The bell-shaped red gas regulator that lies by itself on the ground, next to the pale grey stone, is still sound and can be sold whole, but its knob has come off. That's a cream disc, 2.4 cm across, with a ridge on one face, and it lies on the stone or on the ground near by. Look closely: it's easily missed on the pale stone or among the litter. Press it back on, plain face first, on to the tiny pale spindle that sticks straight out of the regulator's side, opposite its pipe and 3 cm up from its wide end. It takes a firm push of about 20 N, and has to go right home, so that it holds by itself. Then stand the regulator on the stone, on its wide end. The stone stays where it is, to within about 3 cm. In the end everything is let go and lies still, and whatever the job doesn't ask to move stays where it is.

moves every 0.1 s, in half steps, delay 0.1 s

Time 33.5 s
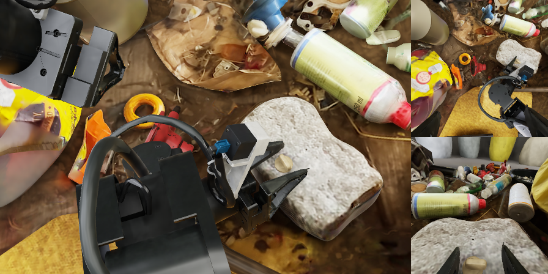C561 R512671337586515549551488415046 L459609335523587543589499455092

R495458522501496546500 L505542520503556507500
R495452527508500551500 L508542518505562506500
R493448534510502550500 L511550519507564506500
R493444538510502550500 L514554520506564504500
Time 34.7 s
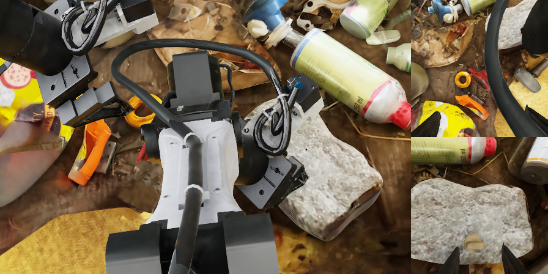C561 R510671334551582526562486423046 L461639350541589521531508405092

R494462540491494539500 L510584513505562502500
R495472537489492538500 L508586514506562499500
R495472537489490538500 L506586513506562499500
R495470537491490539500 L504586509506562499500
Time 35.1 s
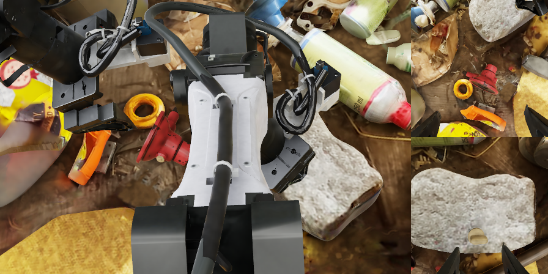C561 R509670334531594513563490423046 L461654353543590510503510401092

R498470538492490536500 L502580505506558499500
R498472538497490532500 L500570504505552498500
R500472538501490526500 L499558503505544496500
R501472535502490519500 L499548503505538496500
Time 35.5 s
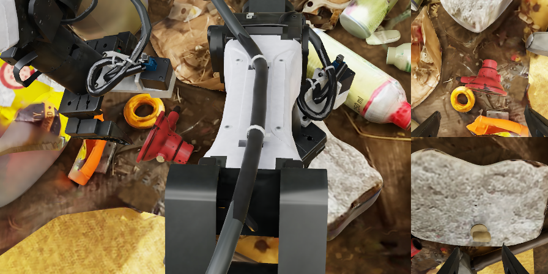C561 R508670334511599501566493425046 L461666355542591500477511403092

R505470535504490514500 L500538500505534496500
R507472534507492510500 L500532500503528497500
R510472533510494507500 L501526502502522495500
R512472532511494504500 L502522504502518495500
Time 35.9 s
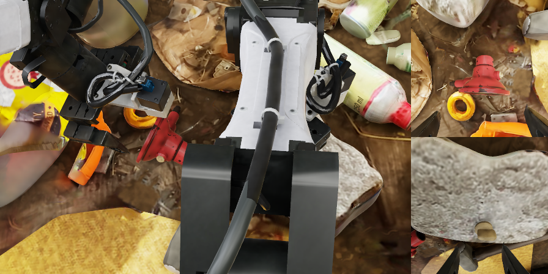C561 R507670335501600495568495427046 L460673355541591495462512408092

R513472529512494501500 L502514505502514495500
R515472528513496499500 L506512504501508493500
R515470528512496497500 L507514506501506493500
R517470527513496494500 L508518503499504494500
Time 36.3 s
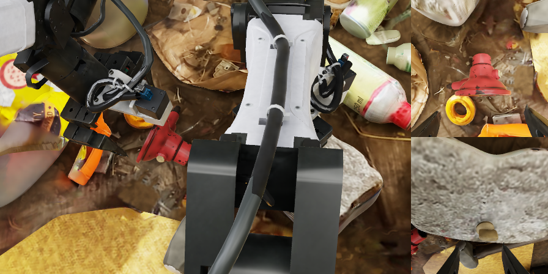C561 R507670335498600494569497427046 L460675355540591494457513411092

R514476522511496495500 L507518497498502495500
R509488511505498498500 L506514495496502495500
R506490508 L506510493496502495500
R505492506 L506510493496502495500
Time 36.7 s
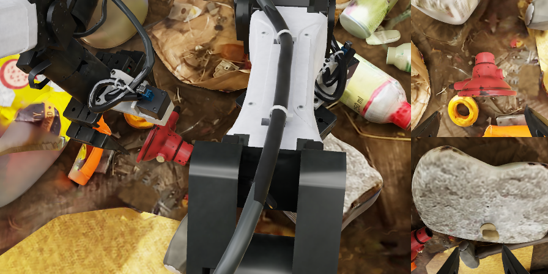C561 R508668338499600498570500428046 L460676356541591495457514411092

R503496503 L506508493496502495500
L506508493496502495500
L504508494496502495500
L502506495
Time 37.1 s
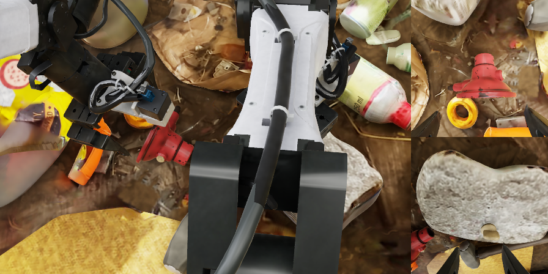C561 R508667338499600499570500429046 L460677356541591494456514411092

hold
hold
hold
hold
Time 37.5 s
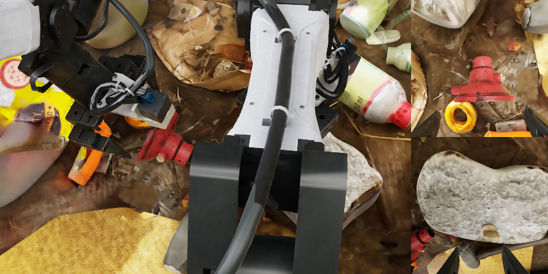C561 R508667339499600499570500429046 L461677355543590492456513411092

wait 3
R502508490502504499500 L502510499
R504516480502506499500 L504522500
R505528472497506499500 L505530496
R502528471496506500500 L506532493
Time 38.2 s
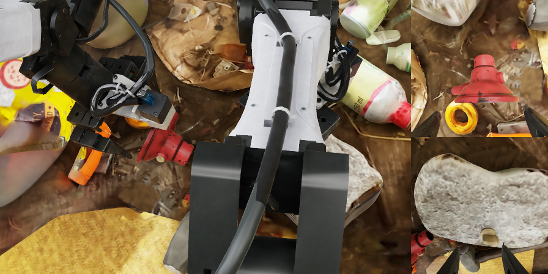C561 R509669338499600500569500428046 L461679356543590493456515411092

R499520478498506501500 L506522493
R499514483 L507518497
R498510486 L509516496
R496510486 L509518496
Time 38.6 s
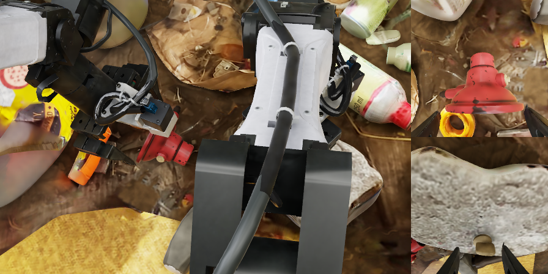C561 R510673337500600499569499427046 L461683356543590493456515411092

R495510485 L510516493
R495512485498504501494 L513516494
R496512486498504501494 L515514493
R496510486 L512510492
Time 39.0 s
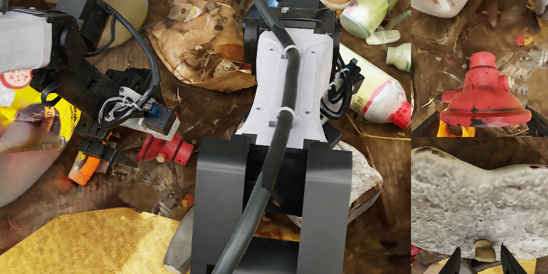C561 R510674337500600499569500427042 L461686356543590494456515411092

R496508486 L508504494
R496506486 L506502495
R496506486 L507500497
R496506486 L507500497
R496506486 L507500497
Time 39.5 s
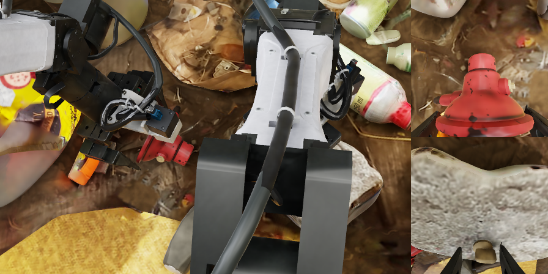C561 R510675336500600499568500427041 L462687355543590493456514411092

R495502489 L505500498
R496500491
R497500493
R498500496
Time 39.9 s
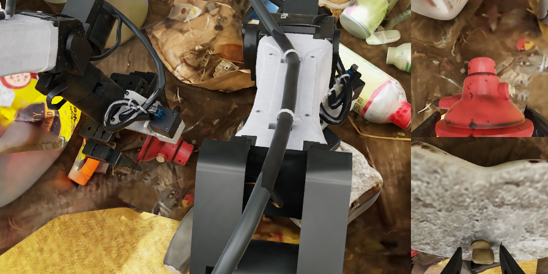C561 R510675335500600499567499426040 L463687355543590493457514411092

R497500497
hold
R497500499500500500460 L501500502501502502460
R497500499500498500460 L500500500500502500460
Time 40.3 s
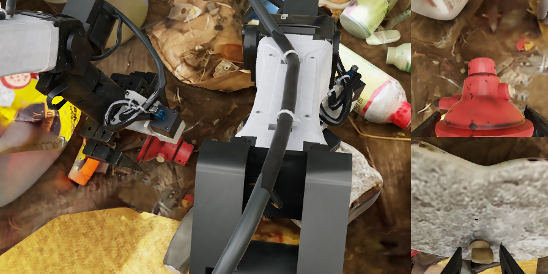C561 R510675335500600498567499426032 L463687355543590493457513411088

R495500502501498502478 L501500502502502499460
R495500502502498504478 L502500504503502501460
R495500502501498502478 L501500502500502500460
R495500502
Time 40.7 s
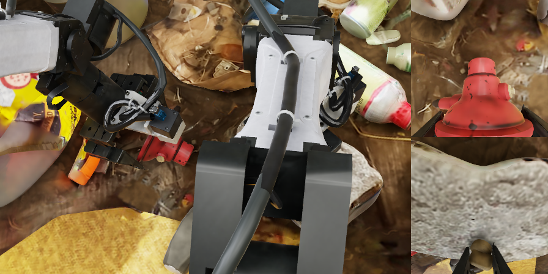C561 R510675335501600498567498426023 L463687355543590492456513411084

R496500502
L500500504
hold
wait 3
R499476503 L500472500
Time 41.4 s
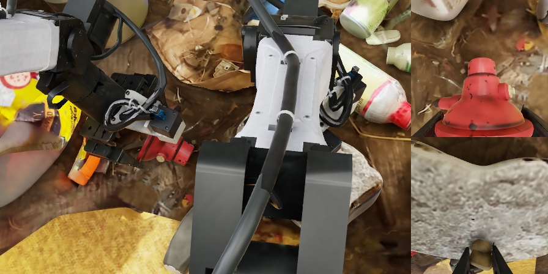C561 R510675335501600498567498426023 L463687355543590492456513411085

R501452502 L502444499500498500490
R504420509511502510490 L512414501493486503490
R510392522526504519490 L521390508490474502490
R514382522531504525490 L535380515490462502490
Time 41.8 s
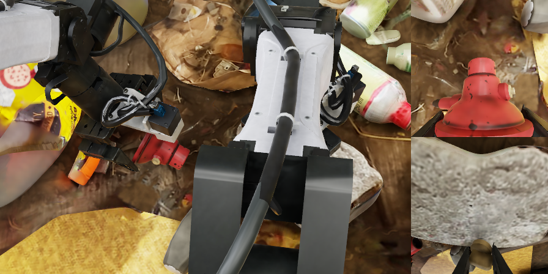C561 R509670333497600497567500426023 L462683352539591485457503410085

R516386521533504529490 L539380513488456503490
R513402518532504532490 L542392505485454505490
R509412516530502532490 L545400502482452504490
R508418514531502534490 L550412499480450505490
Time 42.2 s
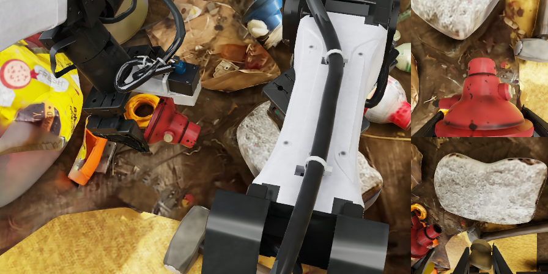C561 R512654334482598512561521424023 L467669352536591481472491404085

R509420516533502533490 L555422495478450505490
R509428516533502533490 L559438489476450506490
R507432516533502533490 L560452486472450506490
R505440515533500533490 L561460483470448507490
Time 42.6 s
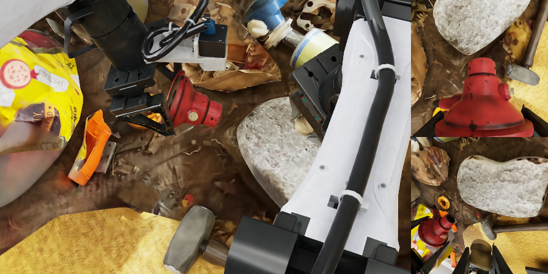C561 R514645335466591525553541426023 L476659351534591479493480402085

R503444516534500535490 L565460484469448505490
R500454515534502535490 L568462480469448505490
R496464515533502533490 L568464480469450503490
R493476508522500525490 L550470484477460502490
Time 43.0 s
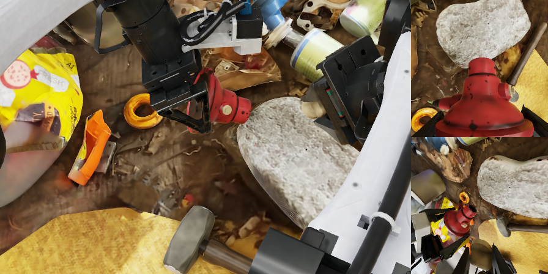C561 R516639337452579539542560432023 L485656349533590473516467407085

R490484507518500525490 L544472486478464501490
R493488508519500522490 L540472486480466500490
R494492505518502520490 L543472487482470499490
R495490502515502518490 L535474486484474499490
